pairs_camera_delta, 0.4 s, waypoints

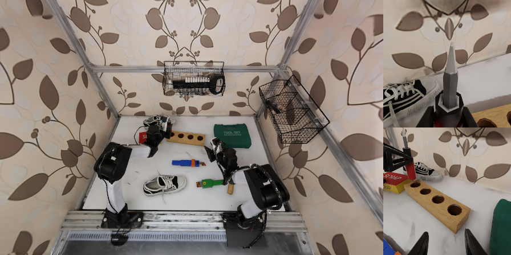R 103 109 910, -51 -51 69, 85 -41 33, 43. L -148 -17 993, 35 -57 74, 93 33 -19, 30. Camera 912, -1 -63 -77

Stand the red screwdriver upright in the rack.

R: grip=-1 | L: position x=+5 y=+7 z=+7 rotation rx=+0.2 ry=+4.3 rz=-2.9 grip=-30
